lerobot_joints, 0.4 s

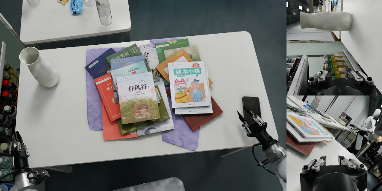R joints -108 38 50 91 15 30 -8, 410 -488 71, 95 26 -20, 33 -75 58, 30. L joints 93 -43 -37 -108 41 22 -6, 500 464 108, 96 20 -18, -17 -4 -98, 30. Camera 185 -4 1133, 33 -7 -94, -20 -98 0
{"right_j1.pos": -108.3, "right_j2.pos": 38.2, "right_j3.pos": 49.9, "right_j4.pos": 91.2, "right_j5.pos": 15.4, "right_j6.pos": 30.4, "right_j7.pos": -7.6, "right_grip.pos": 33, "left_j1.pos": 92.9, "left_j2.pos": -42.6, "left_j3.pos": -36.7, "left_j4.pos": -108.4, "left_j5.pos": 41.0, "left_j6.pos": 21.8, "left_j7.pos": -6.0, "left_grip.pos": 34}

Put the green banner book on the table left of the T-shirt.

{"right_j1.pos": -103.7, "right_j2.pos": 35.7, "right_j3.pos": 48.2, "right_j4.pos": 88.3, "right_j5.pos": -4.4, "right_j6.pos": 37.5, "right_j7.pos": -3.1, "right_grip.pos": 34, "left_j1.pos": 92.9, "left_j2.pos": -42.6, "left_j3.pos": -36.7, "left_j4.pos": -108.4, "left_j5.pos": 41.0, "left_j6.pos": 21.8, "left_j7.pos": -6.0, "left_grip.pos": 34}
